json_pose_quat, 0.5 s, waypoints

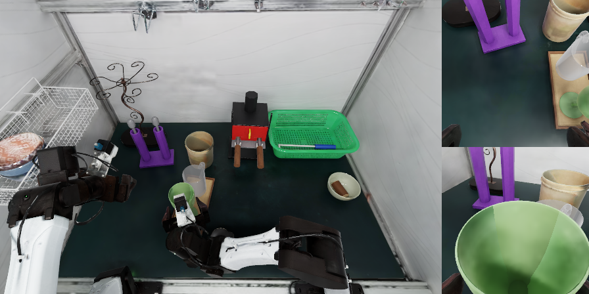R 233 148 129, 91 34 -24, 35 -94 2, 93. L 250 320 260, 66 -14 -74, -20 -98 0, 94. Camera -78 14 792, 65 1 -76, 1 -100 -1
{"right": {"position": [0.233, 0.148, 0.129], "rotation": [0.103, -0.772, -0.147, -0.609], "gripper": 0.093}, "left": {"position": [0.250, 0.320, 0.260], "rotation": [0.038, 0.928, -0.096, 0.358], "gripper": 0.094}}

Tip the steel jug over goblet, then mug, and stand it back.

{"right": {"position": [0.175, 0.117, 0.147], "rotation": [0.100, -0.777, -0.139, -0.606], "gripper": 0.094}, "left": {"position": [0.228, 0.260, 0.245], "rotation": [0.049, 0.881, -0.332, 0.332]}}
